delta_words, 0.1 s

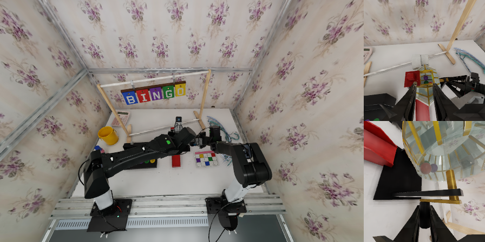R 81 710 439, -73 50 48, -6 -73 68, 18. L -18 568 399, -1 51 86, 100 4 -2, 32. Camera 791, 1 77 64, 100 -1 0

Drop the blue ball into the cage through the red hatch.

R close 5 L left 33 up 12 near 19 tipnear 1 ccw 1 tipright 2 close 1
